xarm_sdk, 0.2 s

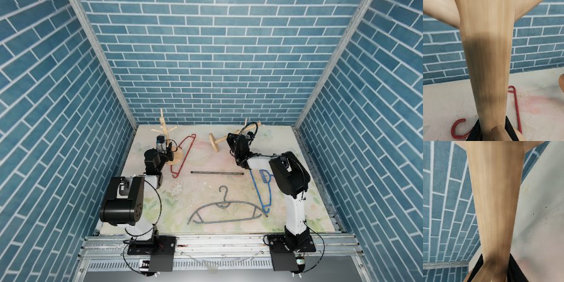R 536 -72 135, 94 19 -28, -18 -43 -89, 21. L 445 271 177, 97 -20 -14, -20 -98 0, 21. Camera -124 65 892, 63 -2 -77, -2 -100 2
right.set_servo_cartesian([536.3, -72.0, 134.6, -107.7, -21.5, -72.1])
right.set_gripper_position(190)
left.set_servo_cartesian([445.2, 271.0, 176.6, 178.3, -81.9, -9.9])
left.set_gripper_position(190)

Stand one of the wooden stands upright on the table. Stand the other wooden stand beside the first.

right.set_servo_cartesian([534.5, -91.5, 156.8, -106.3, -28.9, -68.0])
right.set_gripper_position(0)
left.set_servo_cartesian([459.2, 239.1, 183.7, 175.7, -82.3, -7.0])
left.set_gripper_position(0)
